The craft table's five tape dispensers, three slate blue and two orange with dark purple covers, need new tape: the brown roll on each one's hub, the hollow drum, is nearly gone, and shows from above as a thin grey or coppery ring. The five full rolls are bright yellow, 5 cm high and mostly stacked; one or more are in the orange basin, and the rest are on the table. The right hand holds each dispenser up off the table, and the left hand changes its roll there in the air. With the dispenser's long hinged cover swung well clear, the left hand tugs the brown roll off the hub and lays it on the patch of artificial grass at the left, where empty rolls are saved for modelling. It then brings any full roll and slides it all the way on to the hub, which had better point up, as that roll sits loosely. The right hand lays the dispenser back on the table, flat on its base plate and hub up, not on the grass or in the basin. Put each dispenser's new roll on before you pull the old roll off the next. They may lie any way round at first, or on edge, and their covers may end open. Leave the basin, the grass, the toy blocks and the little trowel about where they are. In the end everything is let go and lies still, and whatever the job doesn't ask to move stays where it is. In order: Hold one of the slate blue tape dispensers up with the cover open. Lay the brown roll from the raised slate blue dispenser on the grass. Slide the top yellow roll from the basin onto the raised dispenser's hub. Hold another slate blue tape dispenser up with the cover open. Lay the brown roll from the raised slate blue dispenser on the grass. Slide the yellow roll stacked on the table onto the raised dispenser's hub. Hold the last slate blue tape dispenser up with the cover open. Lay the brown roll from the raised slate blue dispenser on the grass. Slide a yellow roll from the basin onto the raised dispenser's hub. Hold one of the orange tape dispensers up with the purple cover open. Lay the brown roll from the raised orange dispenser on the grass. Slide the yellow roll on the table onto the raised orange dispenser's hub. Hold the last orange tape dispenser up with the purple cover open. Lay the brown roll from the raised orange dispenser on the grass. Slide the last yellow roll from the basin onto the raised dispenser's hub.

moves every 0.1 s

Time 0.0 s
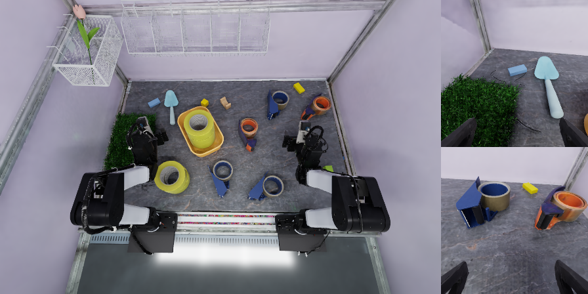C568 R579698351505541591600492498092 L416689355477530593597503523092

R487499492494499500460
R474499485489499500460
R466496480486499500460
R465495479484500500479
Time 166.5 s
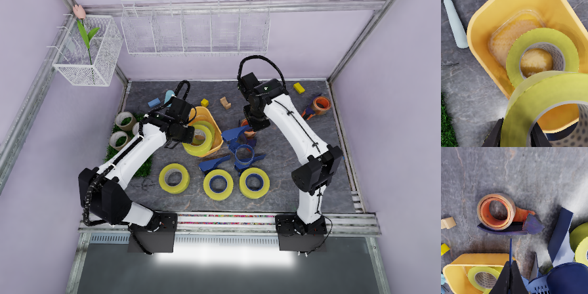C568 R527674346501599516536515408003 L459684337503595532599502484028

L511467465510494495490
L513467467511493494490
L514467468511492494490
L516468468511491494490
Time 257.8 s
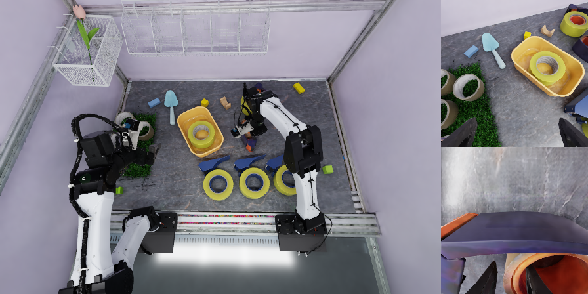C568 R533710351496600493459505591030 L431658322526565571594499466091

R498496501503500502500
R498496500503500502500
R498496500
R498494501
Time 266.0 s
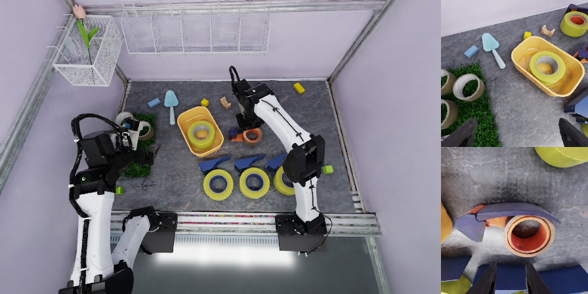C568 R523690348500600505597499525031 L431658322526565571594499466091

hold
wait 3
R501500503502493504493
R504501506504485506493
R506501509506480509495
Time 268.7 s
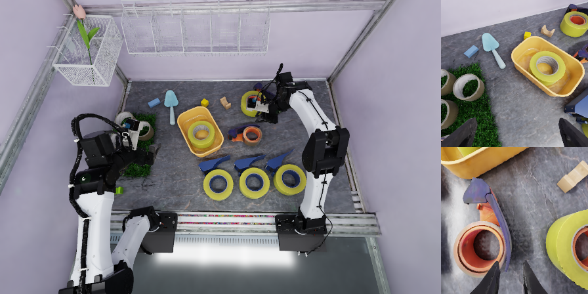C568 R535693361447585503506500600025 L431658322526565571594499466091

R500502497499493506500
R499501497498496504500
R499501498498498504500
R499502499497499504500
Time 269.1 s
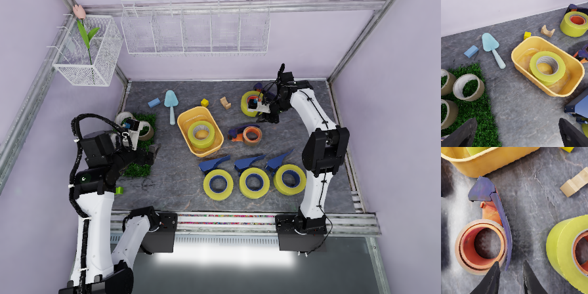C568 R535693361445584501501499600025 L431658322526565571594499466091

R499504499497500503500
R500503499497501503500
hold
hold
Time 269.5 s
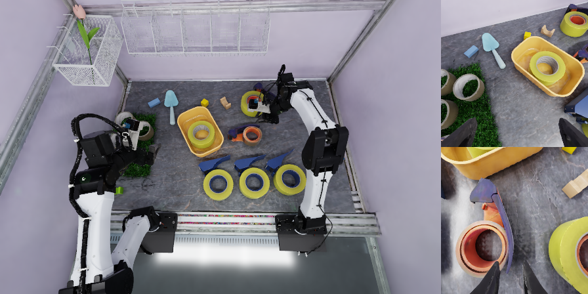C568 R535693360443582500501501600025 L431658322526565571594499466091

hold
hold
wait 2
R504506500
R508510500
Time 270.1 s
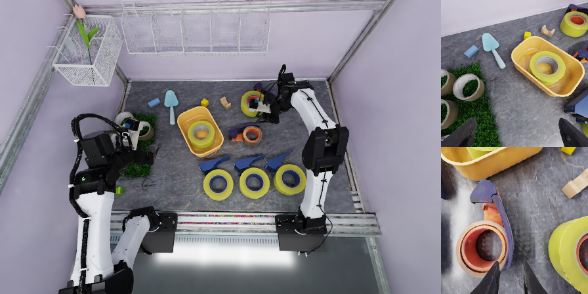C568 R535693360442582500501501600025 L431658322526565571594499466091

R508518500
R506525499
R503526500
R500525502
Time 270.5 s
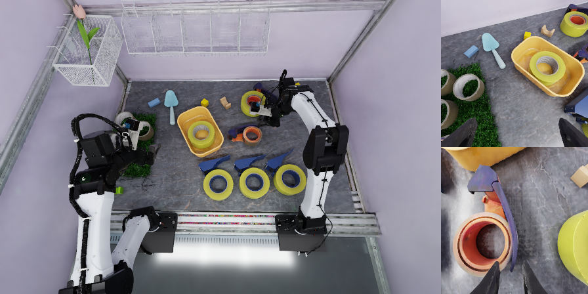C568 R537699359443582497502505600025 L431658322526565571594499466091

R499516504503499500500
R499510505504499500500
R499505504503499500500
R500503503
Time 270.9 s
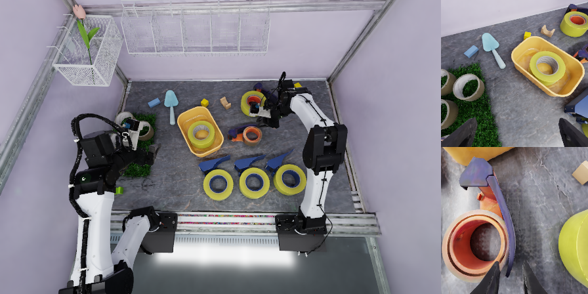C568 R537702360443582499502503600025 L431658322526565571594499466091

R495504507
R491506512
R490508516
R491507517
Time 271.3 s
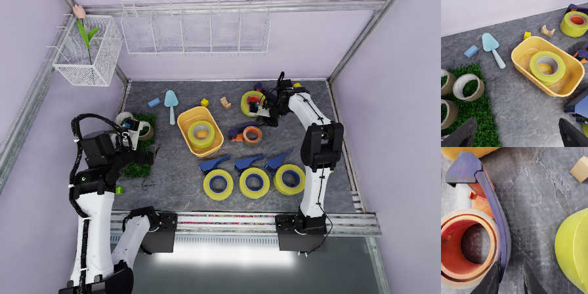C568 R537705363443582499502503600025 L431658322526565571594499466091

R491505513
R492504509
R492505507
R493506506
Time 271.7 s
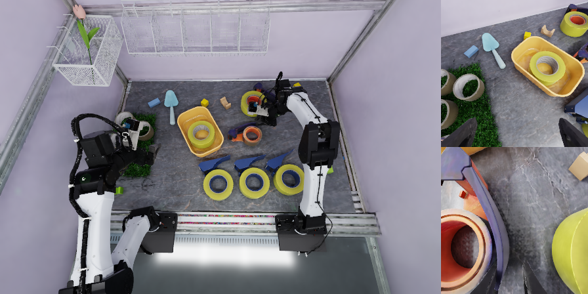C568 R536707364443582498502504600025 L431658322526565571594499466091

R493506506
R493507506
R493504505
R494503504
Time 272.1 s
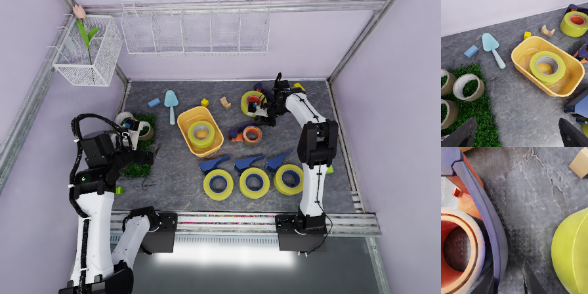C568 R536709365443582499502503600025 L431658322526565571594499466091

R494501503
R495501503
R495501502
R495500502
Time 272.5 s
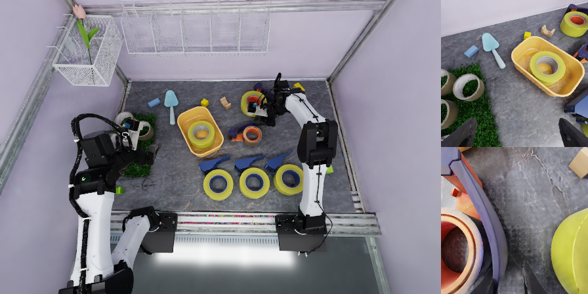C568 R536710366443582499502503600025 L431658322526565571594499466091

R495500502
R497499502
R499499502
R501499502
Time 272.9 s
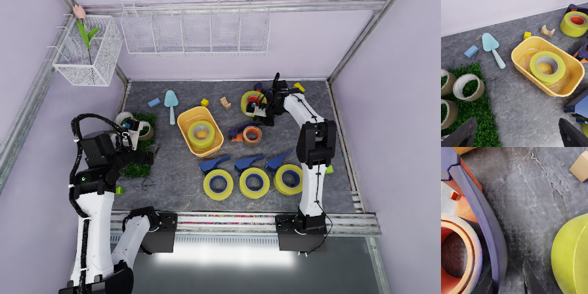C568 R534710366443582499502503600025 L431658322526565571594499466091

hold
hold
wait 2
R501500500501500499475
R501500500501500499475
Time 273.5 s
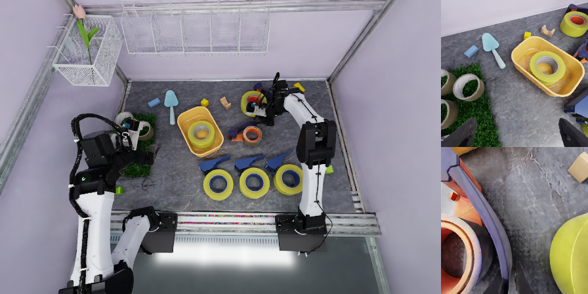C568 R534709366443582500502502600006 L431658322526565571594499466091

R501500500500500499490
hold
hold
hold
R500487500 L515503501501503499500
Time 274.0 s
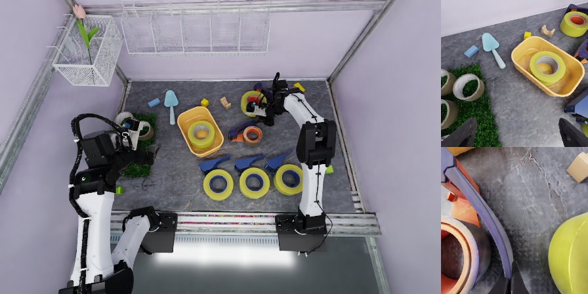C568 R534709367443582500502501600003 L431658322526565571594499466091

R500473500 L530506502502506499500
R500460499 L541508503503508498500
R498454495500501500497 L541510505503506498500
R498453490500502500497 L538509508504503498500
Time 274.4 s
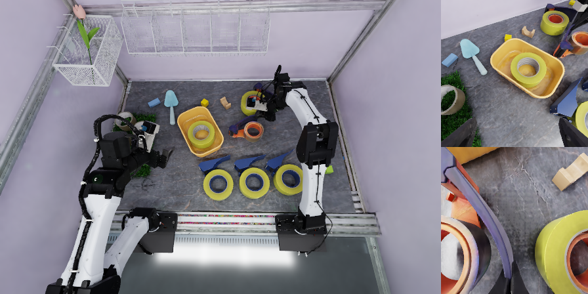C568 R535702369444583502503499600003 L445661320537564568589498454091

R498452486501503499497 L537508510505502498500
R496447485505506497497 L537508511505502498500
R495443486509508496497 L537508512505501498500
R495446485511510496497 L538508513505502498500
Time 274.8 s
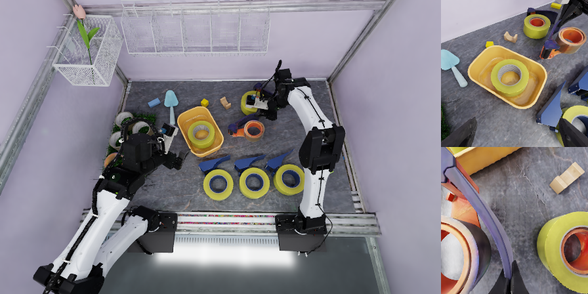C568 R534691365449586506507497600003 L460664320544561566584499445091

R496462490508508497497 L523506512505499498500
R498469494508508497497 L524504512505499498500
R499471496509509496497 L529504511505501498500
R499467492511511495497 L540508510505504498500
